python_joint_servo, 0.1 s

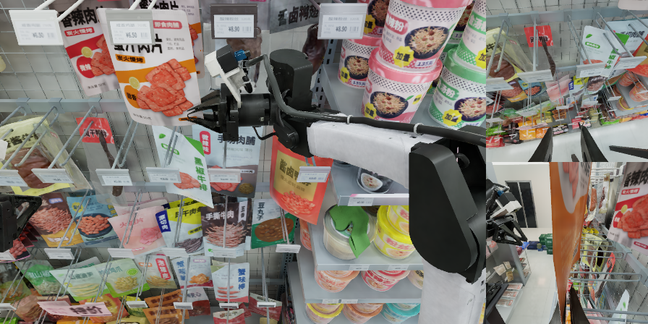R joints 30 109 86 21 -63 -1, 364 110 1586, -4 100 -1, 100 4 -1, 3. L joints 56 49 61 -70 51 51, 204 340 1537, 83 -15 -54, -17 -98 1, 25. Camera -104 13 1908, 73 0 -68, 0 -100 0
right.servo_j([0.522, 1.906, 1.494, 0.370, -1.091, -0.023])
right.gripper.move(0.003)
left.servo_j([0.977, 0.856, 1.061, -1.220, 0.889, 0.883])
left.gripper.move(0.025)

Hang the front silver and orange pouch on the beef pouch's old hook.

right.servo_j([0.543, 1.880, 1.471, 0.378, -1.121, -0.042])
right.gripper.move(0.000)
